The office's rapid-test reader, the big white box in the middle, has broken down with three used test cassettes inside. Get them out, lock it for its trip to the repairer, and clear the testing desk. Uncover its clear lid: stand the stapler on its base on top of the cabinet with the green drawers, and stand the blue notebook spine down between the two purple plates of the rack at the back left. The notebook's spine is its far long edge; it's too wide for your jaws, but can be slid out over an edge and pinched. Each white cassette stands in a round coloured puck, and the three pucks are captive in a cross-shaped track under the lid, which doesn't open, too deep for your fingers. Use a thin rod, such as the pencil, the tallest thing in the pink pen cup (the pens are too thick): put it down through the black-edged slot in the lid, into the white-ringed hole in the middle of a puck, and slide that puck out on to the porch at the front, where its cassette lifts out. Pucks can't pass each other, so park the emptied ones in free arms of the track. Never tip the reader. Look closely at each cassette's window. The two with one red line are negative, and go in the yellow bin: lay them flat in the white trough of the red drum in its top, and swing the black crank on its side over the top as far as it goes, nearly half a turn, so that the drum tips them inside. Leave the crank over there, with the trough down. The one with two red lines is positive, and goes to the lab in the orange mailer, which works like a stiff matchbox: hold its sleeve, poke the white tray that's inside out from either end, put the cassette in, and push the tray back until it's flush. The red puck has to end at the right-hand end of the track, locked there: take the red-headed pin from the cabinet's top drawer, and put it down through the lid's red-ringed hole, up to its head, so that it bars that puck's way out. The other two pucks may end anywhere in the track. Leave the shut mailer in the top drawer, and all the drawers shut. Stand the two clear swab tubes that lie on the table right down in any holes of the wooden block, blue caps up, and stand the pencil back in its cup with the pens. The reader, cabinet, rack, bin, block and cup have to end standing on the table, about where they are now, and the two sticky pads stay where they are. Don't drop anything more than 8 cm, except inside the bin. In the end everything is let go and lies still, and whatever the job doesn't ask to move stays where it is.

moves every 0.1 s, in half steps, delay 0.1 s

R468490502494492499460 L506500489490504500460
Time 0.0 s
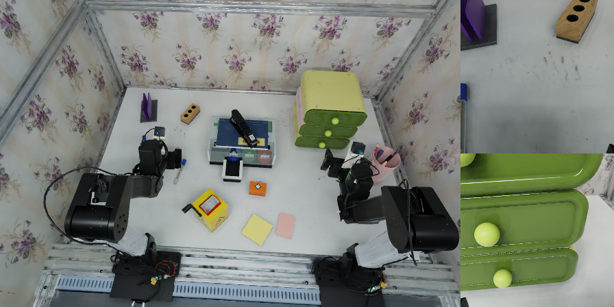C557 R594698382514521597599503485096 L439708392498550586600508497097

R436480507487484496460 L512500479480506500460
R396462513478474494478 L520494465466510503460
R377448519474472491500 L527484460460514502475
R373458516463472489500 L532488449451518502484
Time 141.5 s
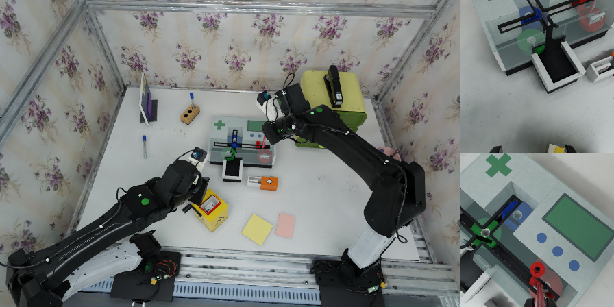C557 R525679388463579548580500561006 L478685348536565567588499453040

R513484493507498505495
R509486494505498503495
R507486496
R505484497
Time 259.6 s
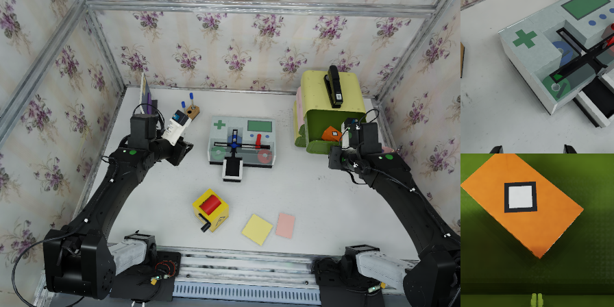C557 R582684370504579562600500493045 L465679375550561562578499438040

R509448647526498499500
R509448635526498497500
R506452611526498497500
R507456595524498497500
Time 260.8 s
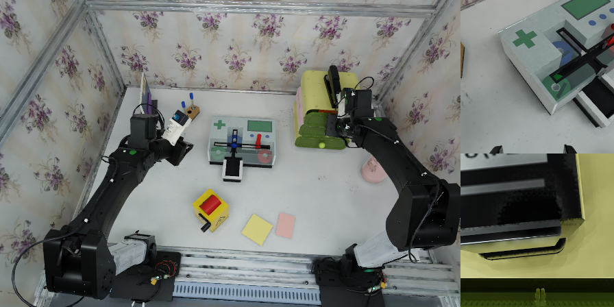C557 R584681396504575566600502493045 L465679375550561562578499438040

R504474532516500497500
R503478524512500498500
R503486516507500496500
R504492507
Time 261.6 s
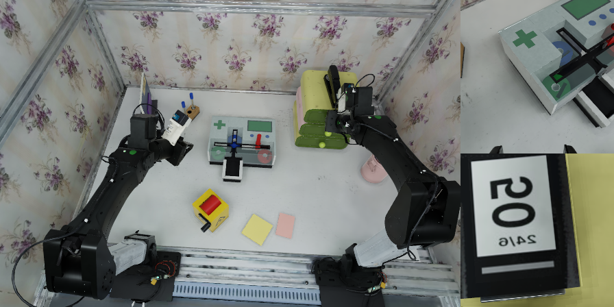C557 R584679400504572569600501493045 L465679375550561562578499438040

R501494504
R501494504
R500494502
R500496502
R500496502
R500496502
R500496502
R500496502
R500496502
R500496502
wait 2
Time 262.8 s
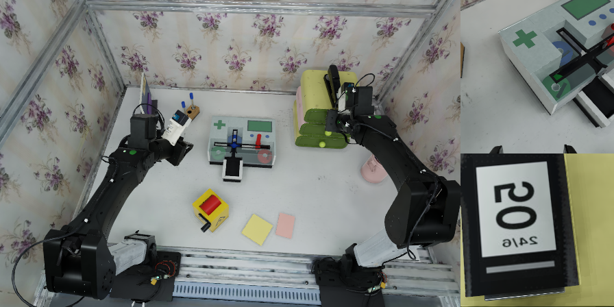C557 R584678401505571570600500493045 L465679375550561562578499438040

hold
hold
R496490470506500501500
R493480444512500500500
R490474422516500499500
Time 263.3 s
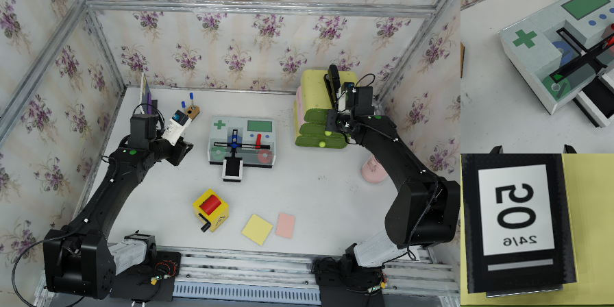C557 R584677401505569572600500493045 L465679375550561562578499438040

R491488424506498501500
R491512426496498501500
R492536432488498500500
R494552428482498500500
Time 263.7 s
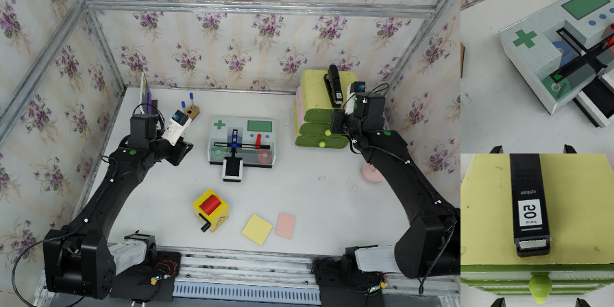C557 R584666394506556583600500493045 L465679375550561562578499438040

R492548432484498501500
R494544438484500501500
R493548444482500502500
R494550448480498500500
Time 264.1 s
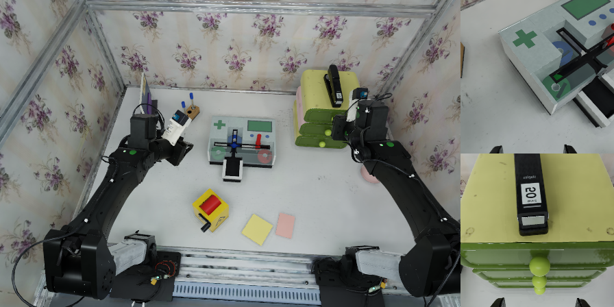C557 R583664389506553585600500493045 L465679375550561562578499438040

R496552450480498500500
R496554448480498500500
R496554448480498500500
R495556454478498500500
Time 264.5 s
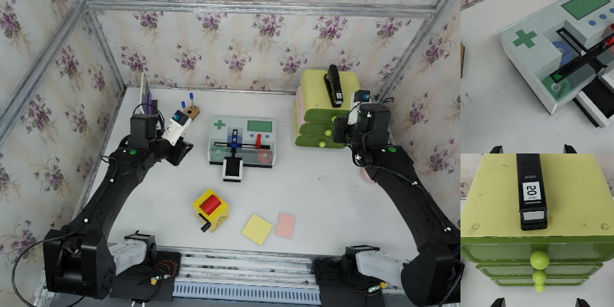C557 R583663386506551586600500493045 L465679375550561562578499438040

R494558460478498500500
R495562464476498501500
R495564466476498501500
R495562466476498501500
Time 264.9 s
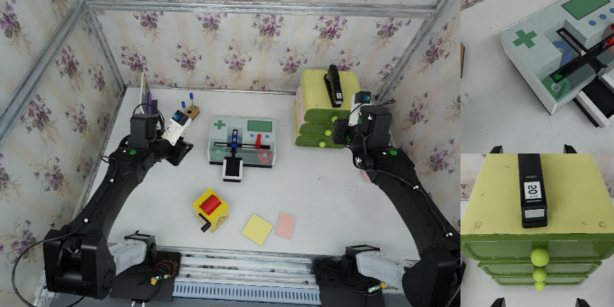C557 R583662385506550586600500493045 L465679375550561562578499438040

R495562466476498501500
R496554468478498500500
R497544474480500502500
R498530480484500501500
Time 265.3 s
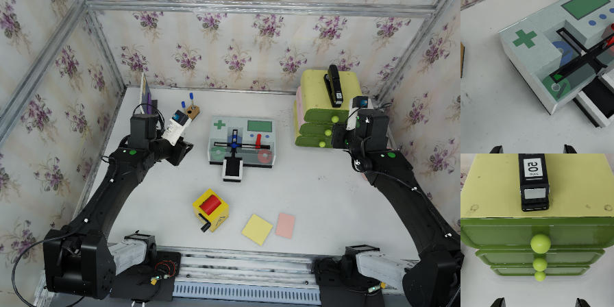C557 R583667383506554584600500493045 L465679375550561562578499438040

R499522486488500500500
R498514490492498500500
R499506496
hold
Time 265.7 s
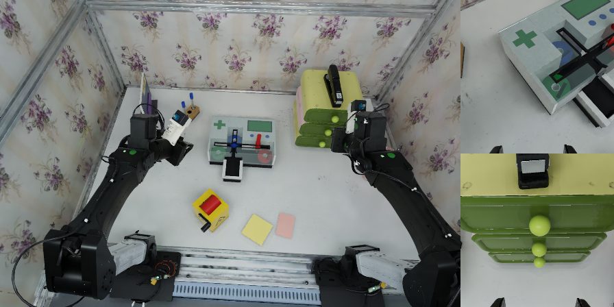C557 R583670380506559581600500493045 L465679375550561562578499438040

hold
R498496502
R498496502
R500496502
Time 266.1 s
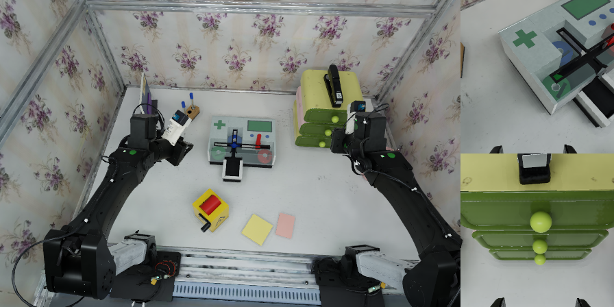C557 R583671380505560580600500493045 L465679375550561562578499438040

R501496504
R501496504
R500496502
R500496502
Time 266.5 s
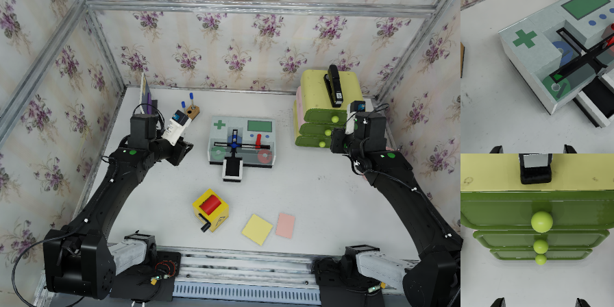C557 R582671380505560580600500494045 L465679375550561562578499438040

R500496502
R501496504
R500496502
R500496502
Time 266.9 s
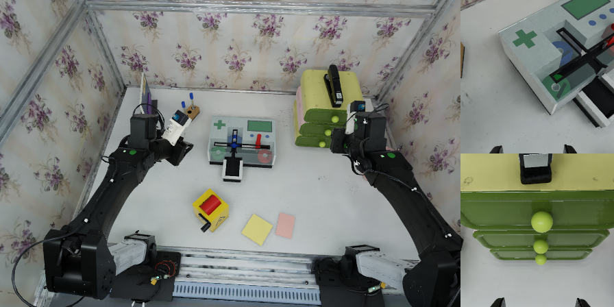C557 R582671380505560580600500494045 L465679375550561562578499438040

R500496502
R500496502
R500496502
R500496502
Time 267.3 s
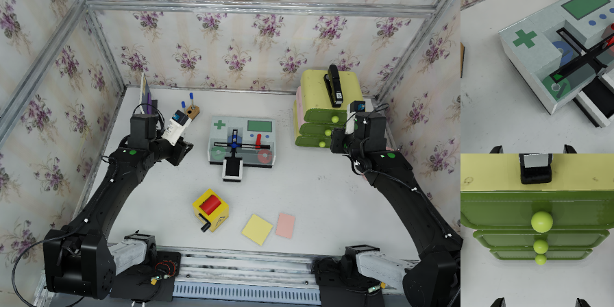C557 R582671380505560580600500494045 L465679375550561562578499438040

R500496502
R500496502
done
